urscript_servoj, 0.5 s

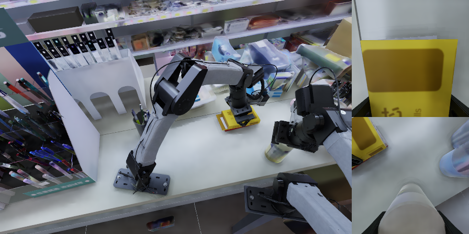R joints 3 41 38 -62 5 12, 169 -239 120, 42 -7 -91, -17 -98 0, 64. L joints -45 126 100 -52 6 24, 321 -116 39, 7 -22 -97, -94 -34 1, 91. Camera -180 19 630, 61 18 -77, 17 -98 -9
servoj([0.0495, 0.7167, 0.6610, -1.0892, 0.0949, 0.2023]) # right
rq_move(78) # right
servoj([-0.7848, 2.2060, 1.7427, -0.9016, 0.1038, 0.4261]) # left
rq_move(3) # left

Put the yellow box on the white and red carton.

rq_move(117) # right
servoj([-0.7722, 2.1577, 1.8653, -1.0491, 0.1047, 0.4274]) # left
rq_move(0) # left
